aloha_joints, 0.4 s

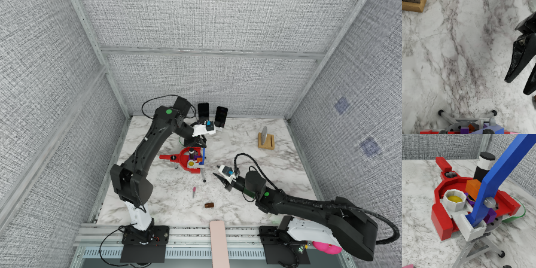R joints 50 71 22 37 -3 -16, 236 -11 175, 59 78 -22, 80 -54 26, 30. L joints -22 104 111 -77 40 63, 319 54 282, 0 -69 -72, -100 4 -4, 26. Camera -100 82 882, 62 -2 -79, 0 -100 2
[-0.389, 1.820, 1.944, -1.341, 0.698, 1.097, 0.26, 0.875, 1.241, 0.379, 0.646, -0.056, -0.274, 0.31]

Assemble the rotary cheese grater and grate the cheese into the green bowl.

[-0.269, 1.816, 1.931, -1.457, 0.730, 1.276, 0.23, 0.875, 1.241, 0.379, 0.646, -0.056, -0.274, 0.30]
